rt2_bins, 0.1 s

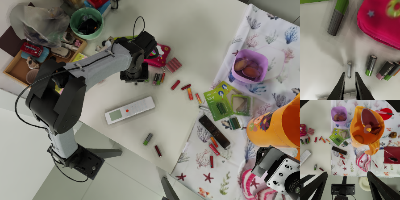R 276 -275 303, 45 1 -89, 1 -100 -1, 92. L 374 184 25, 6 2 -100, 50 -87 1, 24. Camera 155 -8 758, 22 13 -97, 49 -87 0

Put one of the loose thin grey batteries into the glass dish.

0 128 128 128 128 128 128 0 128 128 128 128 128 128 188
